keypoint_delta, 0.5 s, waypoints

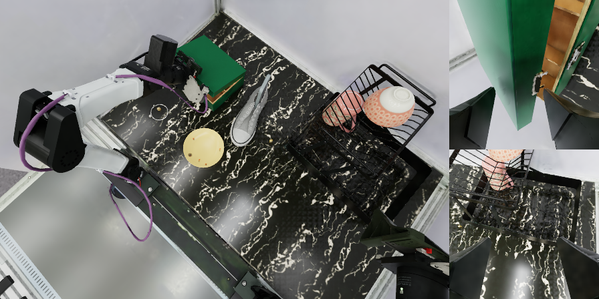R 332 417 -48, 47 34 81, 86 2 -51, 84. L -132 644 457, 47 72 50, -51 69 -52, 60. Camera 763, 0 97 24, 100 0 0

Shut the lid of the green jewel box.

R500500500500500500500500500 L474552479495507490504505496
